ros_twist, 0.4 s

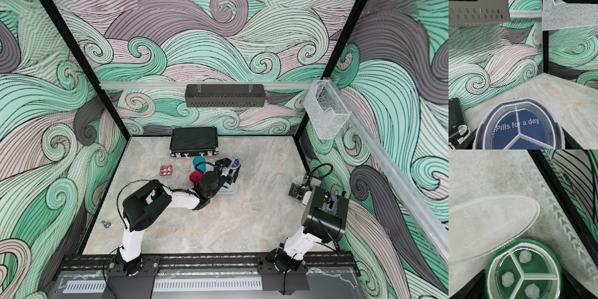R 330 -474 14, 58 -24 -78, -39 -92 -1, 74. L 389 -110 188, 82 -58 -1, -58 -81 -12, 73. Camera -122 -56 898, 64 -2 -77, -1 -100 1

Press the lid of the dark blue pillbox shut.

right_twist: {linear: {x: -0.001, y: 0.001, z: 0.000}, angular: {x: 0.00, y: 0.00, z: 0.00}}
right_gripper: {position: 0.063}
left_twist: {linear: {x: -0.022, y: 0.059, z: -0.048}, angular: {x: 0.24, y: 0.48, z: -0.11}}
left_gripper: {position: 0.063}
